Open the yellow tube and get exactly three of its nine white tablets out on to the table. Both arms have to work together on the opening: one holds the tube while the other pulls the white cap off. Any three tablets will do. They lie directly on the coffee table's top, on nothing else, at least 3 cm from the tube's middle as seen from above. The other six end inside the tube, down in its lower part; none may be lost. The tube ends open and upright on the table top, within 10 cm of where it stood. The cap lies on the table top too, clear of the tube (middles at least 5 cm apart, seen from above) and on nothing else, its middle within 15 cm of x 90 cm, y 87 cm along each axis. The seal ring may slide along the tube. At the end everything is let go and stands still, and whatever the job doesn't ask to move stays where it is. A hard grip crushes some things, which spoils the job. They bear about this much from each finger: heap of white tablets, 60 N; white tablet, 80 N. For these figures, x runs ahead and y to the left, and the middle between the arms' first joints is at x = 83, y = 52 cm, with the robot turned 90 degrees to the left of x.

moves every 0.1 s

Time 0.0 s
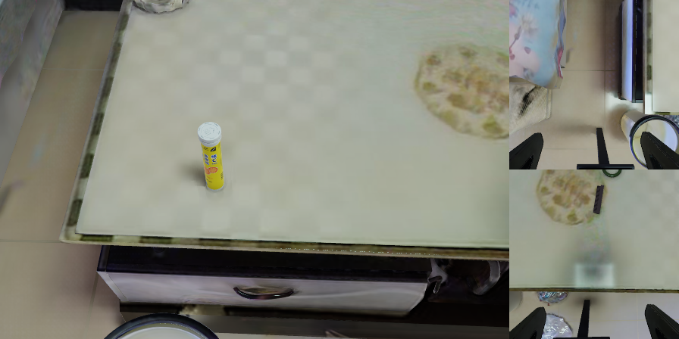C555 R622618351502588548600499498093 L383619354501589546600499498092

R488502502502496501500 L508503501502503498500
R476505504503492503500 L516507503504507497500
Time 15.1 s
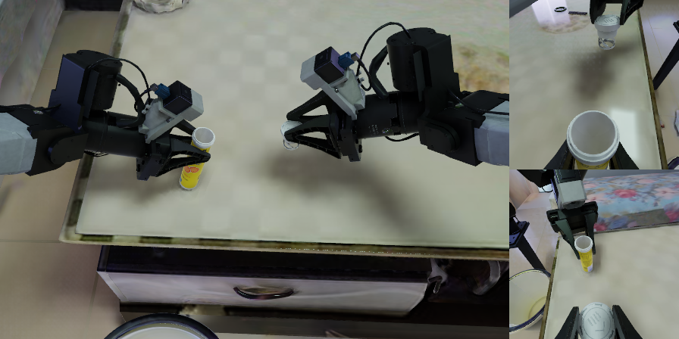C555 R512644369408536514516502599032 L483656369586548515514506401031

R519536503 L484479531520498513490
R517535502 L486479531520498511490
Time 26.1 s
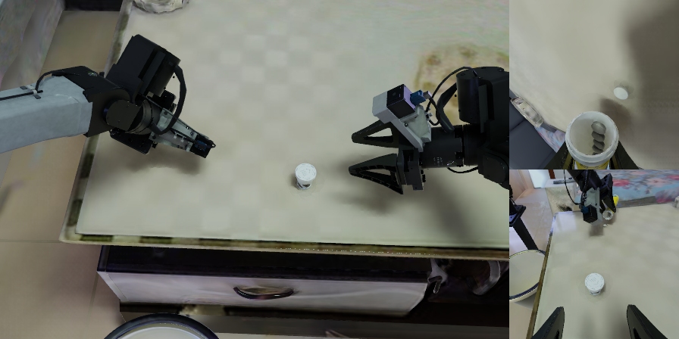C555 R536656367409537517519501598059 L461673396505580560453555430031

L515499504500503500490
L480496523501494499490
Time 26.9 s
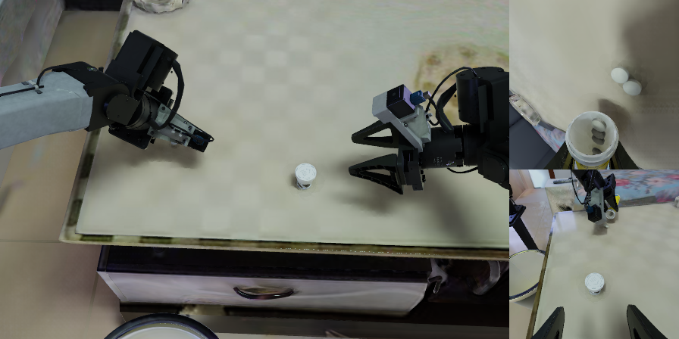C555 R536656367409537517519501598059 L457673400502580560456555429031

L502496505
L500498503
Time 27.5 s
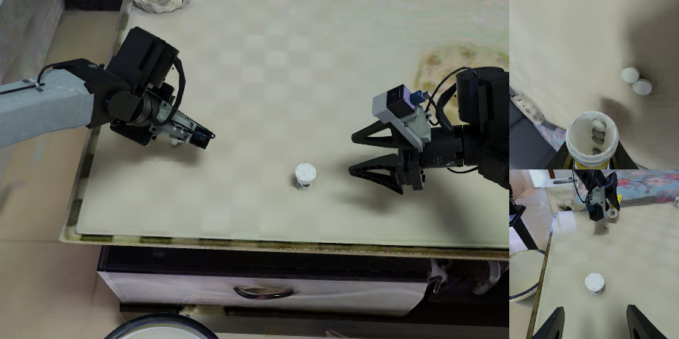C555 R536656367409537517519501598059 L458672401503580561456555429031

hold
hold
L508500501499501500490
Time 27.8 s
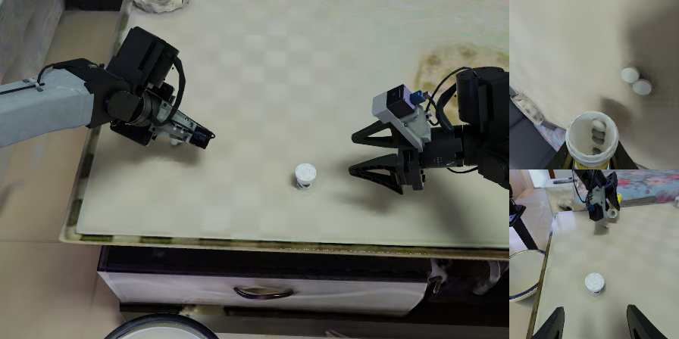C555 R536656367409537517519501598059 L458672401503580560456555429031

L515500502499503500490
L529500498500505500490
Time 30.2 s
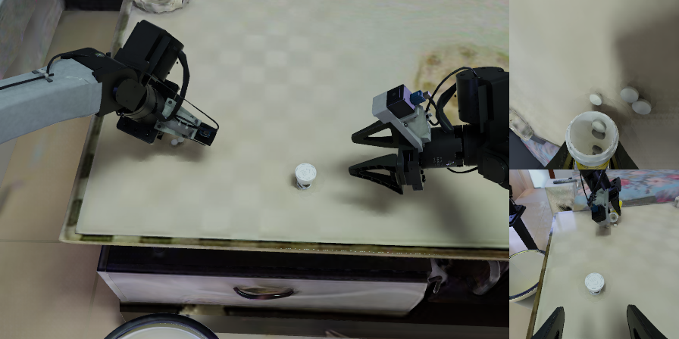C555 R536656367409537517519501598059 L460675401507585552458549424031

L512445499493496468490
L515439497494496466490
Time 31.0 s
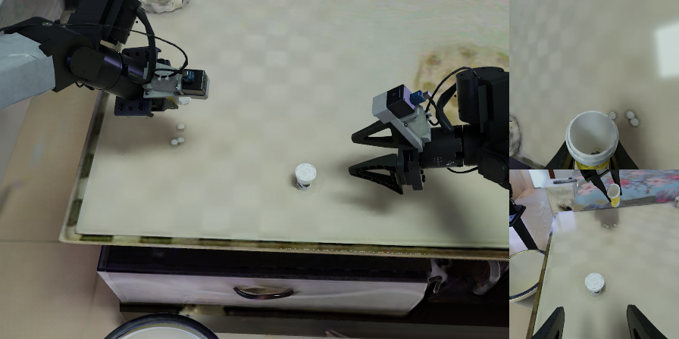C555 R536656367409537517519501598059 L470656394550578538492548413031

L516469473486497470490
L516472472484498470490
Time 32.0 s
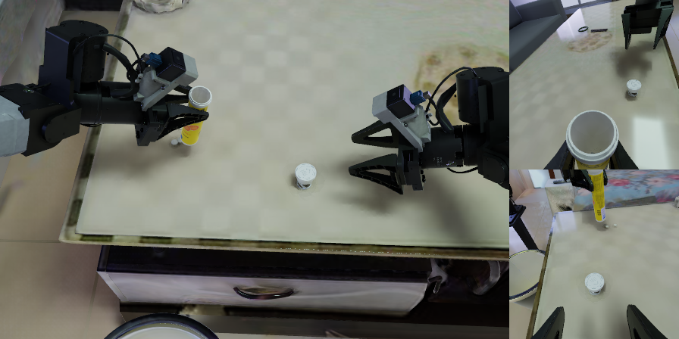C555 R536656367409537517519501598059 L483645379589536528522520404031

L515486464479502474490
L511503470481502482490
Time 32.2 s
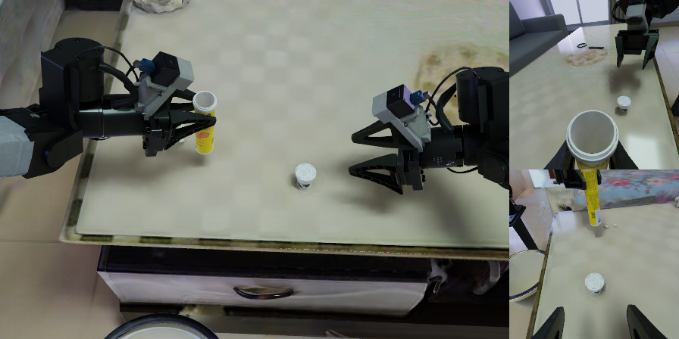C555 R536656367409537517519501598059 L486643376593527527524514404031

L507514477484502490490
L504518485489502495490
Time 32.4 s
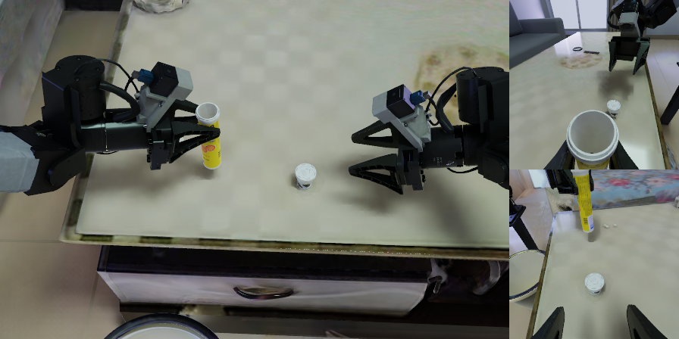C555 R536656367409537517519501598059 L487645372594522525524506403031

L503516491492502498490
L502521494493502500490
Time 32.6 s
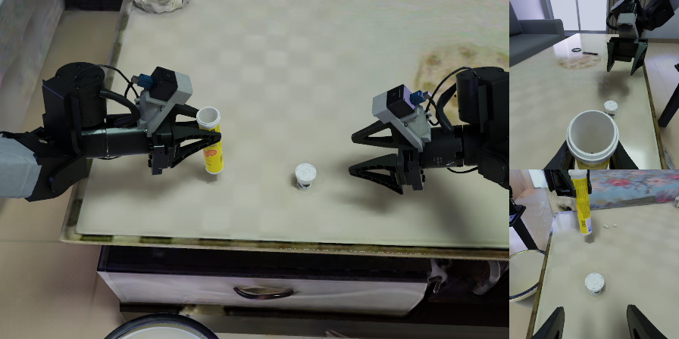C555 R536656367409537517519501598059 L487647370595520524524503403031

L501522495494502500490
L501520496495502500490
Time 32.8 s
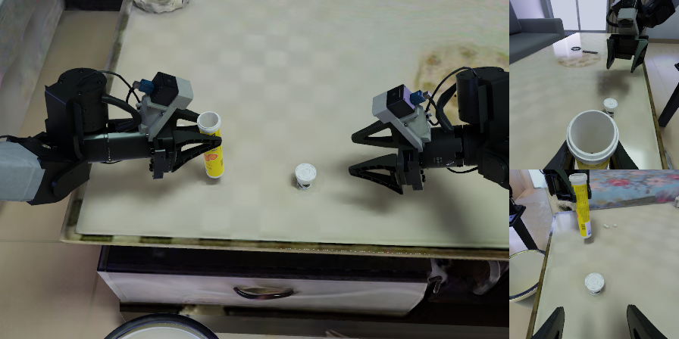C555 R536656367409537517519501598059 L487649370595520524524503403031

L501519496495502500490
L501516496495502500490
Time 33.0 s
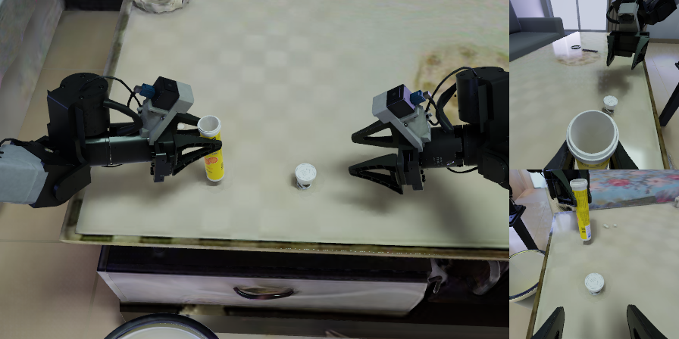C555 R535656367409537517519501598059 L487651370595520524524502403031

L501516496495502500490
L501516496496502500490
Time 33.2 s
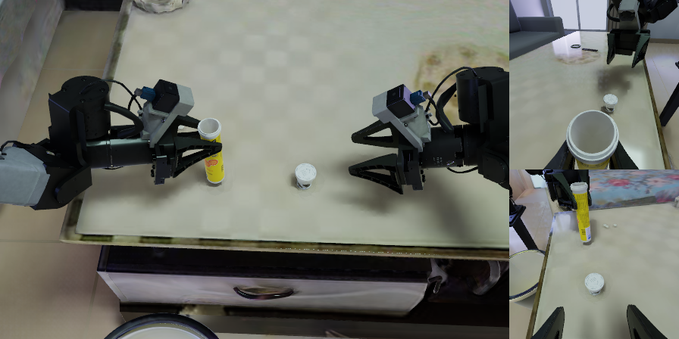C555 R535656367409537517519501598059 L487652370595520524524502403031

L501517496496502501490
L501514496496502501490
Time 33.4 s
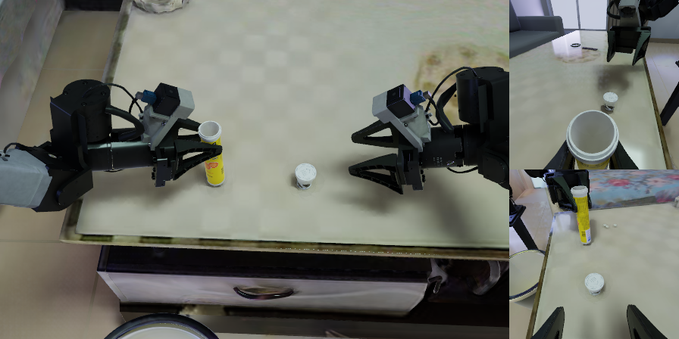C555 R535656367409537517519501598059 L487653370595520524524502403031

L501511496496502500490
L501508497497502500490
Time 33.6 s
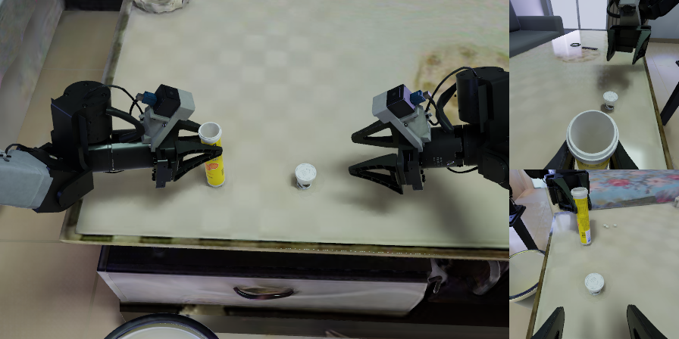C555 R535656367409537517519501598059 L488654370595520524524502403031

L501508496496502500490
L500508496496502501490
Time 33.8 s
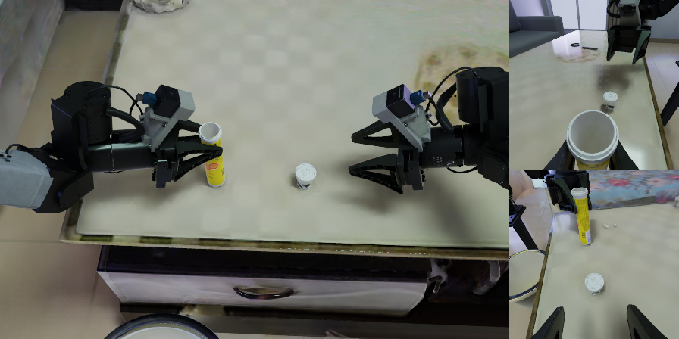C555 R535656367409537517519501598059 L488654370595520524524502403031

L500508496496502501490
L501507497496502500490
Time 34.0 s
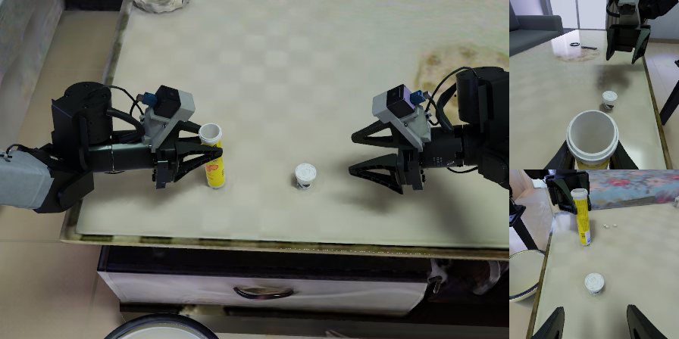C555 R535656367409537517519501598059 L488655370595520523524501403031

L500506497497501500490
L500503498
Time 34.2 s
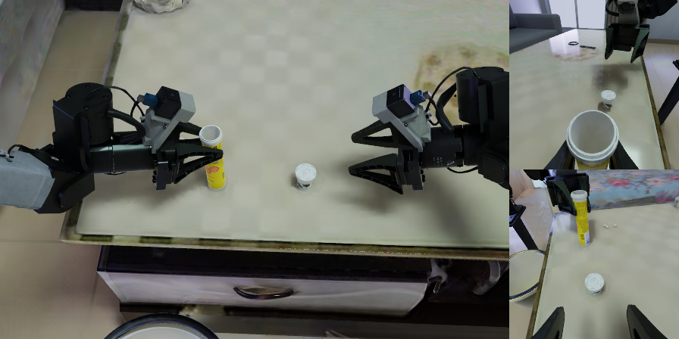C555 R535656367409537517519501598059 L488655369595521523523500403031

L500503499
L500503499
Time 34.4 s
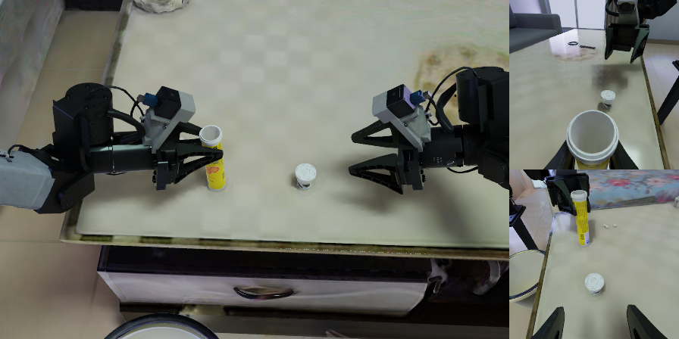C555 R535656367409537517519501598059 L488655369595520522523499403031

L499503499
L499503499
L500503499
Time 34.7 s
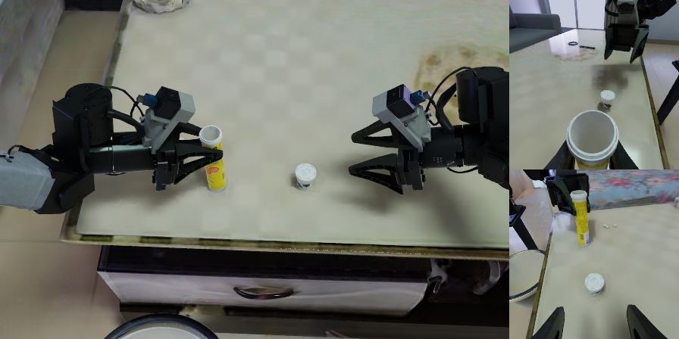C555 R535656367409537517519501598059 L488655369595520522523499403031

L500503500
L500502500
L500502500
L500502500
L500502500
L500502500
L500502500499500501525
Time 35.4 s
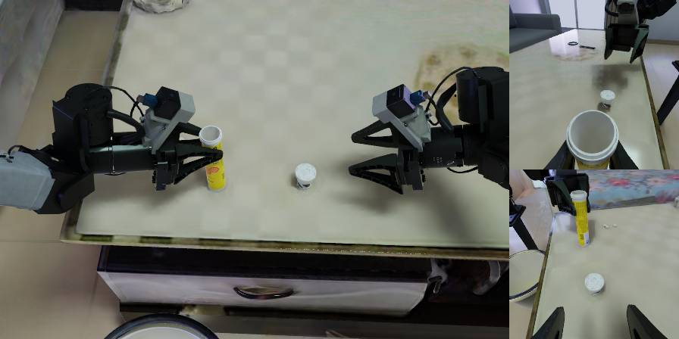C555 R535656367409537517519501598059 L488655369595520522523499403032

L500502500499500501525
L500501500500500501521
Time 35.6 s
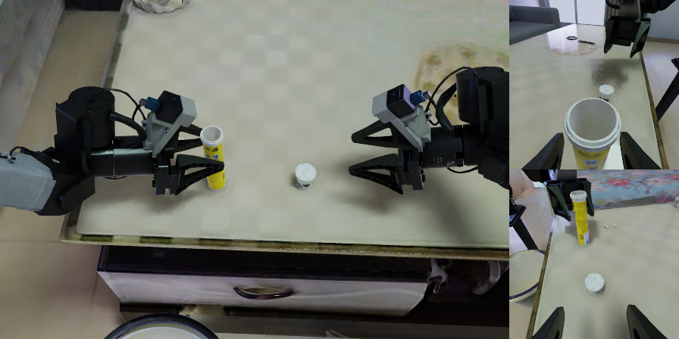C555 R535656367409537517519501598059 L487658369595523521523497403054

L501492502503500499500
L501489502504500498500
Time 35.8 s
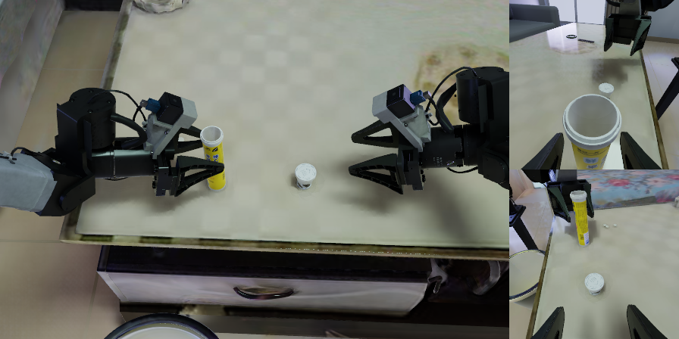C555 R535656367409537517519501598059 L487659368595524521523496403054

L501489502504500498500
L492487500503500498510
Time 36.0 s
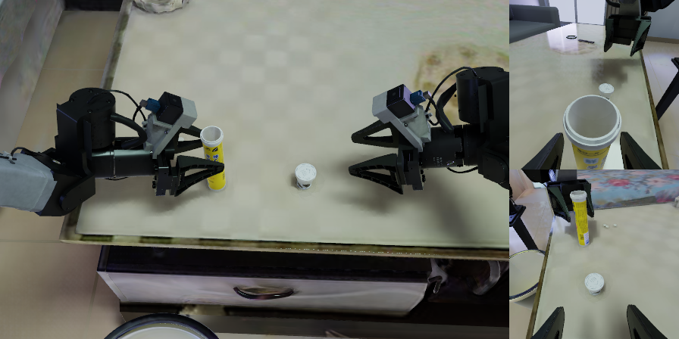C555 R535656367409537517519501598059 L487659368595523521523496403057

L483487498503500498510
L470482495503500498514
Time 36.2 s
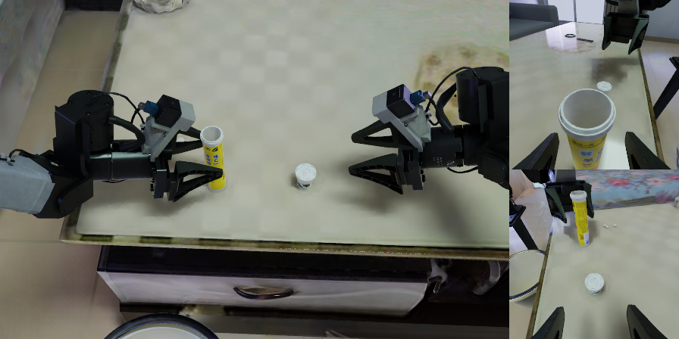C555 R535656367409537517519501598059 L486659367595524521522495403066

L462475494504500498509
L467474496505500498505
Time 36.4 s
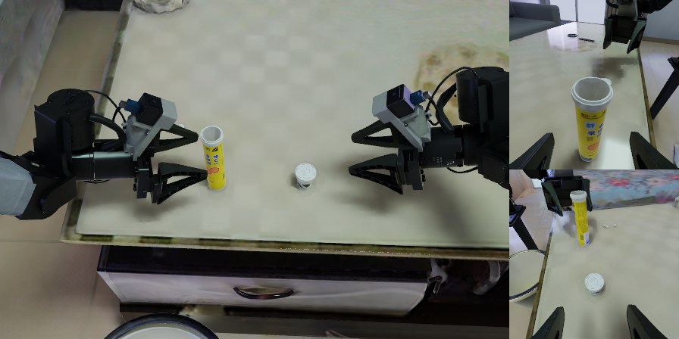C555 R535656367409537517519501598059 L481658367595524521523494403072

L469469494505501498507
L467467491504502499507
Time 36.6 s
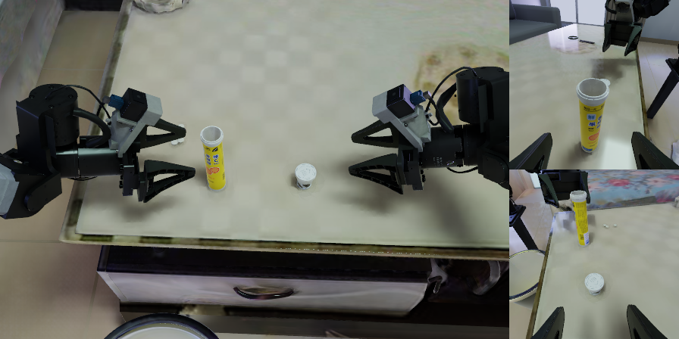C555 R535656367409537517519501598059 L475654366595524521523494403077

L469465493505501498500
L475465494507502497500
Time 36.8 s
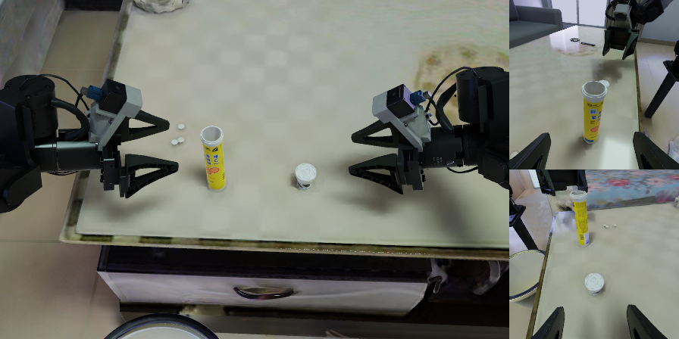C555 R535656367409537517519501598059 L471648365595523522524495403079

L485478495505502498500
L491488497503501499500
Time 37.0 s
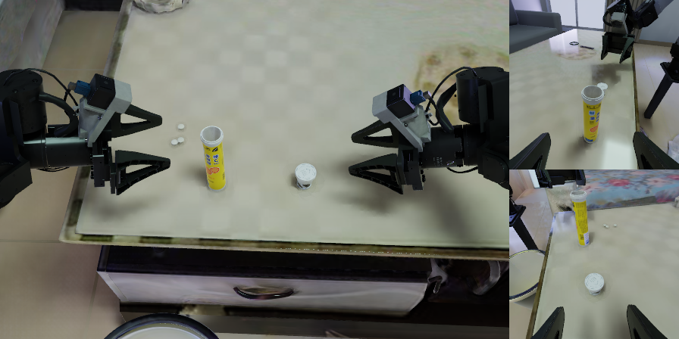C555 R535656367409537517519501598059 L469646364595522521523496403079

L494492498503501500500
L494492499503500500500
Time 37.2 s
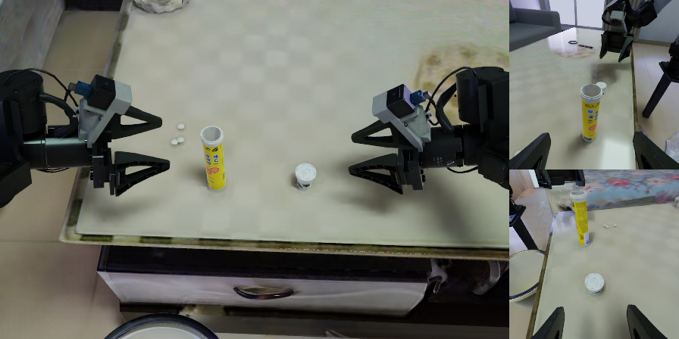C555 R535656367409537517519501598059 L469647364595523520522495403079

L495490500504500499500
L495489501505500499500
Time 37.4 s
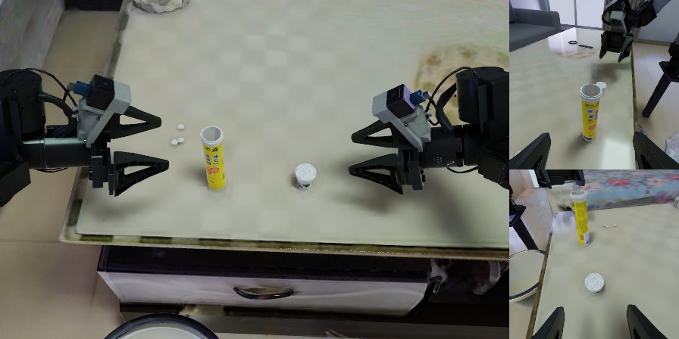C555 R535656367409537517519501598059 L469646364595522521522496403079

L496492500504500499500
L497495500
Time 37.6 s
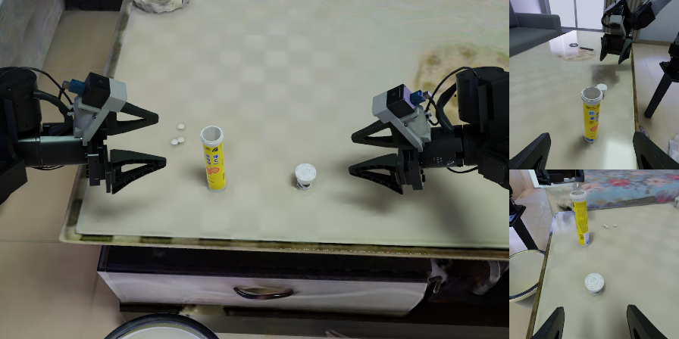C555 R535656367409537517519501598059 L468645364595521521522497403079

L498498500
hold
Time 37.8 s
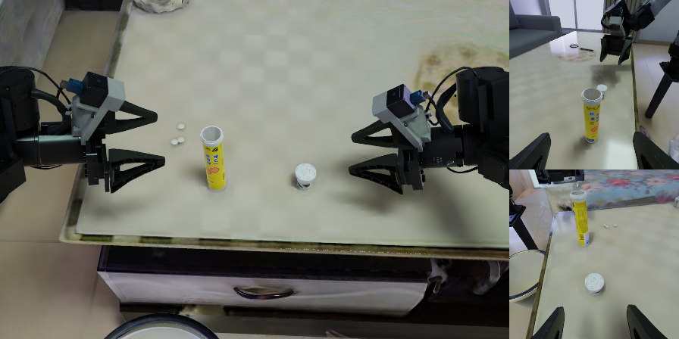C555 R535656367409537517519501598059 L468644364595521521522498402079

hold
hold
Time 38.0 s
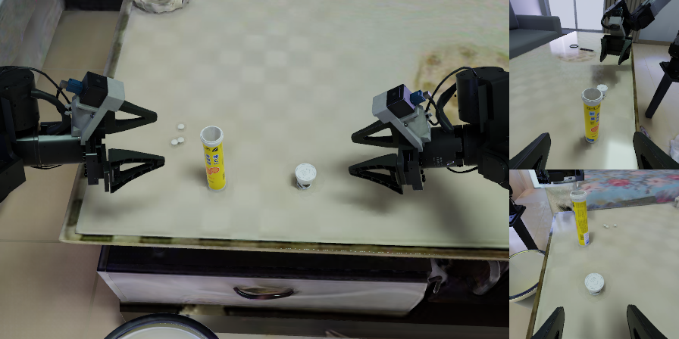C555 R535656367409537517519501598059 L468644364596521521522498402079

hold
hold
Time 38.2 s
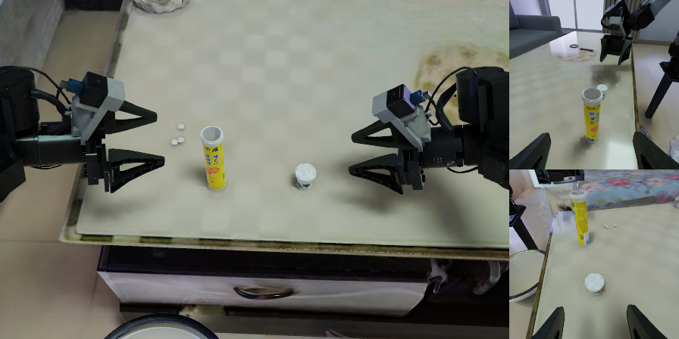C555 R535656367409537517519501598059 L468644364595521521522498402079

hold
hold
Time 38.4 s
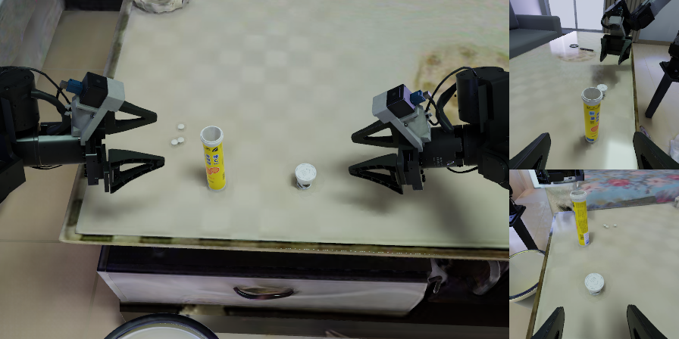C555 R535656367409537517519501598059 L468644364595521521522498402079

hold
hold
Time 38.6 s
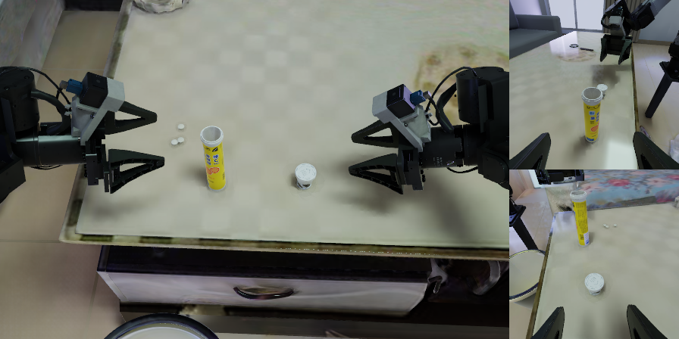C555 R535656367409537517519501598059 L468644364595521521522498402079

hold
hold
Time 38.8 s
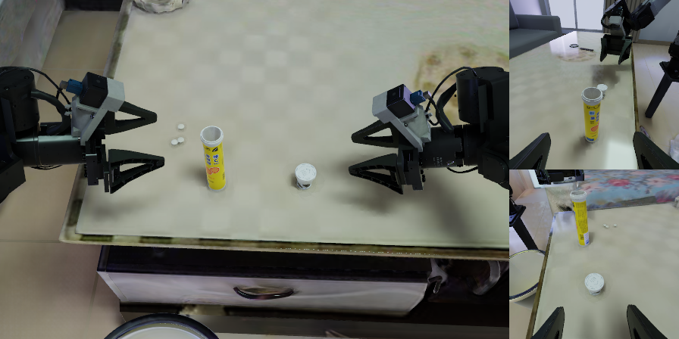C555 R535656367409537517519501598059 L468644364595521521522498402079

hold
hold
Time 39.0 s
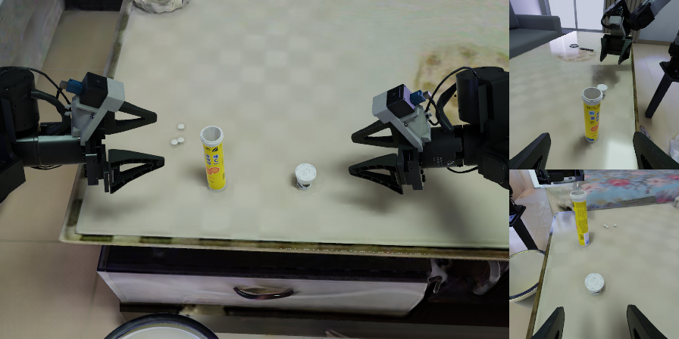C555 R535656367409537517519501598059 L468644364595521521522498402079

done
